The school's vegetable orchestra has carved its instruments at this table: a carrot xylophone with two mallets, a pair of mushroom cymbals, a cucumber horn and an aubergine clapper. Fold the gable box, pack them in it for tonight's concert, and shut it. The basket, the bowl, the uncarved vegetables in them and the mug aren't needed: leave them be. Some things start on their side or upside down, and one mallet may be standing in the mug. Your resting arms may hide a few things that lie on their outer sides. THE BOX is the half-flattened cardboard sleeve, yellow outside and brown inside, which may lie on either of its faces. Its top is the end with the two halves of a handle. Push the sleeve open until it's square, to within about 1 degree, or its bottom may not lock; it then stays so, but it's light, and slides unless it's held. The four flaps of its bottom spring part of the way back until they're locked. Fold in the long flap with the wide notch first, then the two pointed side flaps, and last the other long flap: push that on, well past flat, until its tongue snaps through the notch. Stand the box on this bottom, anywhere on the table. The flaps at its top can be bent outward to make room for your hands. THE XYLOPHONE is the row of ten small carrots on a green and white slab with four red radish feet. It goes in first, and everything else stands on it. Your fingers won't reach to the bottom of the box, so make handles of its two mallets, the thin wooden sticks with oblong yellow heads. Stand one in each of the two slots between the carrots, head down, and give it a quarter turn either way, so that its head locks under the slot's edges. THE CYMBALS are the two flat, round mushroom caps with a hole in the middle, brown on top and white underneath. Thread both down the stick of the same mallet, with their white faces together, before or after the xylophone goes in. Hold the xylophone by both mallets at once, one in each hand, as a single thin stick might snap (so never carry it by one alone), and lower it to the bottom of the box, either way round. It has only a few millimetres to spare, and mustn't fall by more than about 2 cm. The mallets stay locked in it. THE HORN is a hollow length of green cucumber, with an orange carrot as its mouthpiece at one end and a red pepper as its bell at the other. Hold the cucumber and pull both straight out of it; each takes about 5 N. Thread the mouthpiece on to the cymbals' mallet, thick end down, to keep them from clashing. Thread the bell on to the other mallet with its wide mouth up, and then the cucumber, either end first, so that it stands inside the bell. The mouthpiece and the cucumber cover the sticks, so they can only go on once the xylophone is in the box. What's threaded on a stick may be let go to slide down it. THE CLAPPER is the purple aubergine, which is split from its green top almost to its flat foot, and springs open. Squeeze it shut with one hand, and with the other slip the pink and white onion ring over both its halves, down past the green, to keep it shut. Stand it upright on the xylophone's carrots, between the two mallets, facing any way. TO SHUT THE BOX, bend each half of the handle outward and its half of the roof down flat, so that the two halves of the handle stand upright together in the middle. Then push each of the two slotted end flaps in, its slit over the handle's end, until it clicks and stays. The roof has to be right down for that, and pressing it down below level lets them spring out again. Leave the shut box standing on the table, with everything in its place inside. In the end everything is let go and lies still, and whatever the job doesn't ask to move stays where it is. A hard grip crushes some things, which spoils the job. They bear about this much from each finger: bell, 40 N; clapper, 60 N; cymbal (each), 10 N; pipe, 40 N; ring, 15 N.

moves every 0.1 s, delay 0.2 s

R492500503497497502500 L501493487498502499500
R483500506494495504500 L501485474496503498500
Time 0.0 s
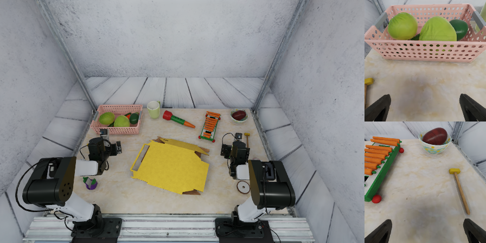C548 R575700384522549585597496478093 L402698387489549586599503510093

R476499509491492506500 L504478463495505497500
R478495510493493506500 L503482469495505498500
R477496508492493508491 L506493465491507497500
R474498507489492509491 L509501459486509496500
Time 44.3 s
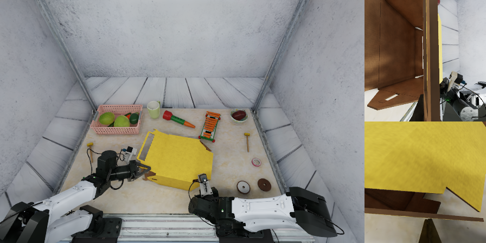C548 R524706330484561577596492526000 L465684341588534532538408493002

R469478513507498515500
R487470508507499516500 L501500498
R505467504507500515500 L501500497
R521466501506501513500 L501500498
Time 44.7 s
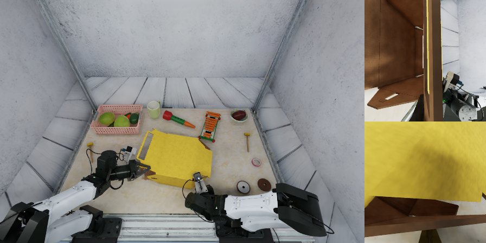C548 R520707331482562576595491530000 L465684341588534533539408493002

R522479501505502507500 L501501497
R520482496501501500500 L501501498
R517479491498500496500 L501501498
R513464489498499500500 L501501498
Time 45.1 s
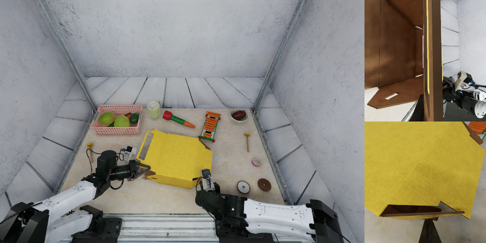C548 R525698331474556579595502530000 L465684341588534533539408493002

R507453489499499504500 L501501498
R508455489498500503500 L501500498
R509458489497501501500 L501501498
R508468493499502503500 L501501498
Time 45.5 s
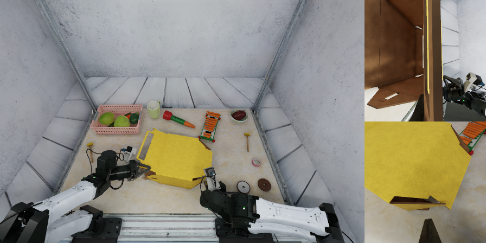C548 R528685326472559576594501534000 L465684341588534533539408492002

R508468494500503503500 L501501498
R508466494500503503500
R506454493501503504500
R505462497502504505500 L501501498
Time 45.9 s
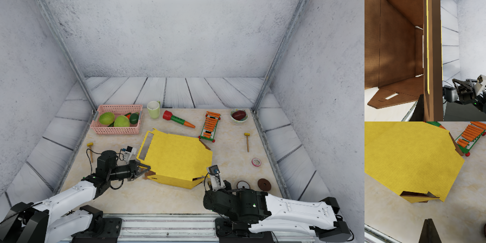C548 R530676322471563572593501536000 L465684341588534532539408492002

R507464498503505504500
R509463498502505503500
R506458498503504504500
R507461504500506501500
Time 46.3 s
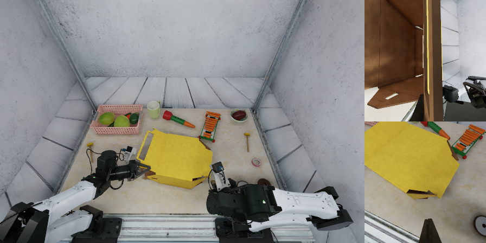C548 R531664318470565570592501538000 L465684341588534532539408492002

R510468510498508497500
R509479517494509492500
R505489519490506488500
R500497519486501488500
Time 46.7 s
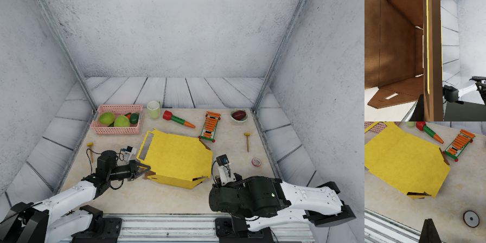C548 R535653320479568570596499529000 L465684341588534532539408492002

R494499516486497491500
R490498514487494495500
R487496509493492500500
R488495509495493502500
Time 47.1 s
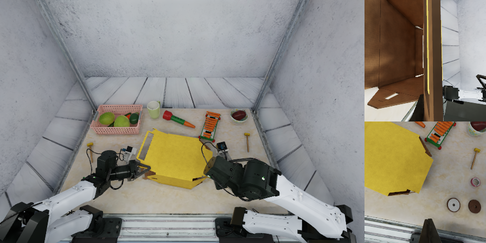C548 R539654326498582558597487521000 L465684341588534532539408492002

R491495510497495502500
R493493513497498503500
R493493514497498502500
R493494515497498502500
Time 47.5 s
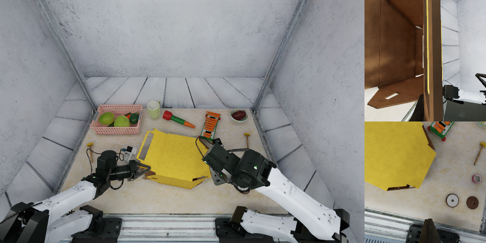C548 R539654327499587550596487525000 L465684341588534532539408492002

R493494514497498502500
R493494511500498503500
R493493509503498504500
R493493507504498504500
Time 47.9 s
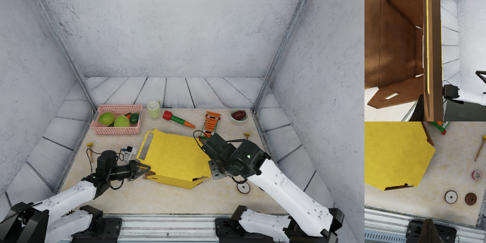C548 R539655329503591541596486525000 L465684341588534532539408492002

R493493508505499504500
R493493509505499505500
R493493510506499505500
R493493509505500505500
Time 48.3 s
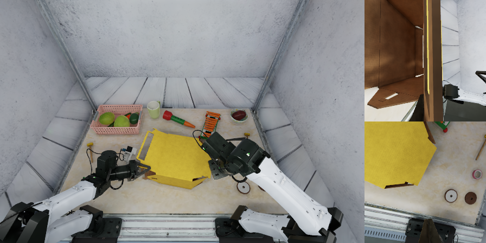C548 R539655329502591540595486527000 L465684341588534532539408492002

R494494508505500504500
R496495505504500503500
R499497503
R500498501
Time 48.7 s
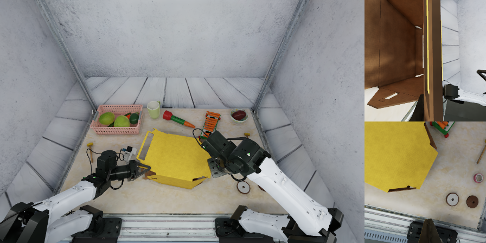C548 R537653331499590544596488527000 L465684341588534532539408492002

hold
hold
hold
R503501509492502498500
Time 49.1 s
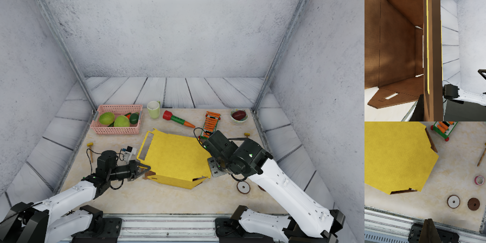C548 R537653331497589545596489527000 L465684341588534532539408492002

R506502517484503497500
R507502526478502501500
R504507526475498506500
R503507524478495514500
R501502521482494521500
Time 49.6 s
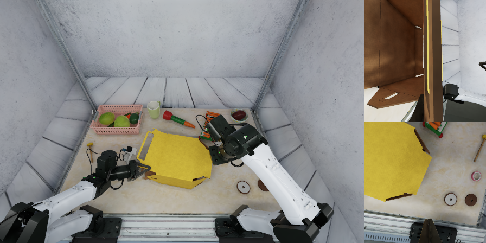C548 R541653342502595531598492518000 L465684341588534532539408492002

R497501520487493525500
R494501521490493528500
R491501521492493530500
R490498523495494531500
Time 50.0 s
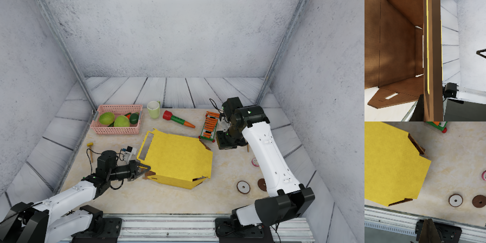C548 R546653352484597519598513515000 L465684341588534532539408492002

R489497523496495532500
R489496523497496532500
R488497522496498532500
R488498521495499531500
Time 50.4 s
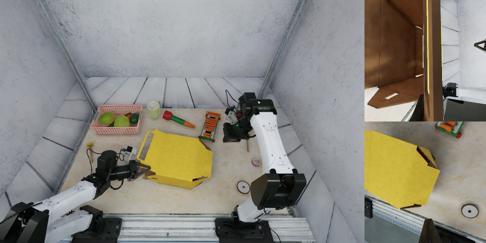C548 R547654361460590515591539513000 L465684341588534532539408492002

R486508519494499527500
R486517519494498524500
R484528516494497518500
R483537513494496514500
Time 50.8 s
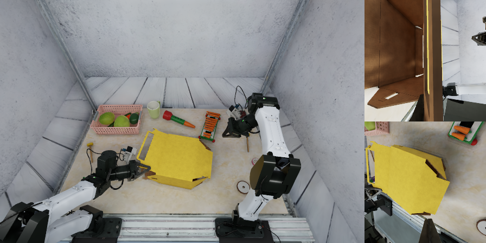C548 R547657369441580513581558510000 L465684341588534532539408492002

R484542512494495511500
R485542512495495509500
R484543512495495508500
R484544511495495507500
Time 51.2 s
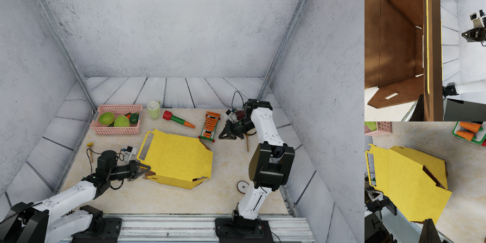C548 R545670373435576507576564508000 L465684341588534532539408492002

R486532507496496506500
R487533507496496506500
R487535506495496506500
R486544507493495506500
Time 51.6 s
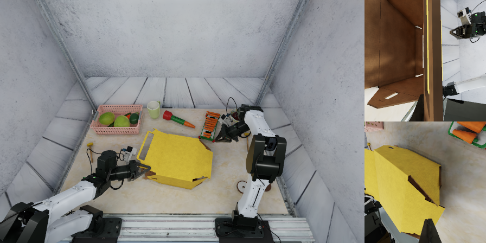C548 R543681378434575503575565509000 L465684341588534532539408492002

R486537502493496506500
R484536501494496506500
R483535501494496506500
R483533500494496506500
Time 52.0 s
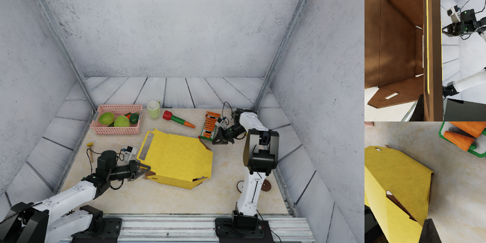C548 R542693381434575498575566510000 L465684341588534532539408492002

R477524492494497506500
R472510486496499506500
R473502483496492506500
R477495485497486505500
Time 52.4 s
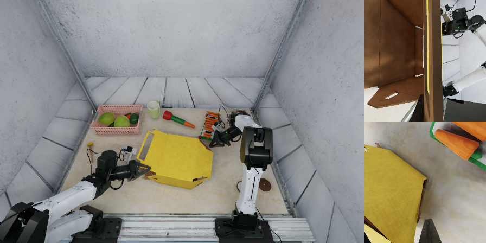C548 R538703381434575494574566511000 L465684341588534532539408492002

R483491488498481505500
R483494485495477505500
R479498478493477505500
R478498473491478505500
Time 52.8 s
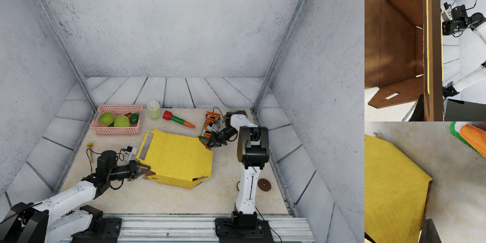C548 R535702382436576487572565524000 L465684341588534532539408492002

R479500472489485508500
R479500474486491512500
R477500475482495518500
R475499476479497524500
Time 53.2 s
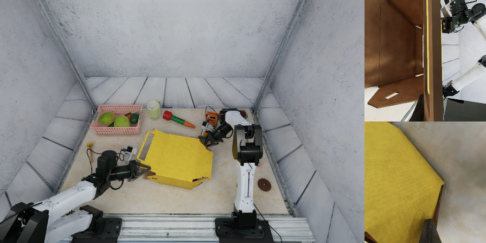C548 R531702381438575478566565537000 L465684341588534531539408492002

R476496476479498522500
R478493475480499517500
R494487471484501512500
R508484468485502509500
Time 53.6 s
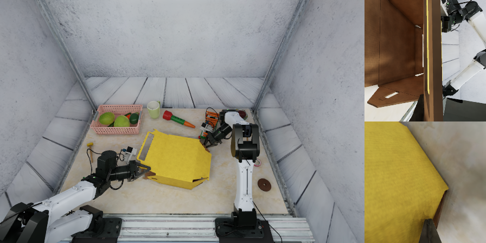C548 R530704381430566472556574536000 L465684340589534531538408493002

R519481466486503508500
R516474468493502507500 L499500503
R509467475502501506500 L499500503
R497463479511500506500 L499500503
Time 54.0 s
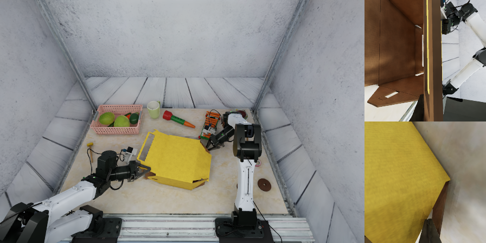C548 R535704376427561469554579530000 L465684340589534530538408492002

R488465484517500505500 L499500503
R484469487520500506500 L499500503
R482471491522501507500 L499500503
R481472491521501508500 L499500503
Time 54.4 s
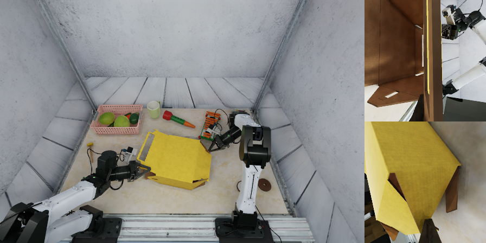C548 R536694372427566481554572544000 L465684340589534530538408492002

R481473490521501509500 L499500503
R484475489522501509500 L499500503
R486478486522501509500 L499500503
R488481482522501509500 L499500503
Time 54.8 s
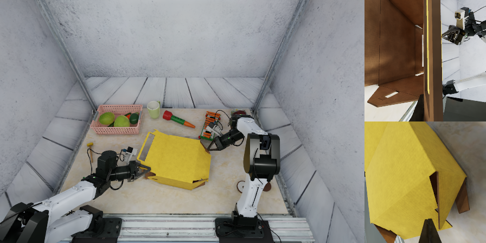C548 R533687369426567498552559561000 L465684340589534530538408492002

R491483479523501509500 L499500503
R493487474523500509500 L499500503
R495489470523499509500 L499500503
R497491467524499508500 L499500503
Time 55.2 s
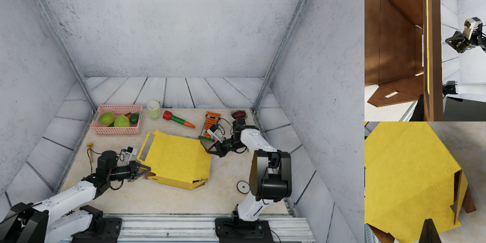C548 R532683362425564514551543574000 L465684340589534530538408492002

R498492465525498507500 L499500503
R497493465524497505500 L499500503
R497493469521496505500 L499500503
R497495474517496504500 L499500503
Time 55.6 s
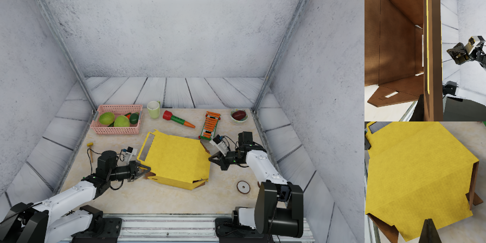C548 R533682350424557531552524582000 L465684340589534530538408492002

R496497482511496505500 L499500503
R495498483508496505500 L499500503
R494499483506496505500 L499500503
R495499481506496504500 L499500503
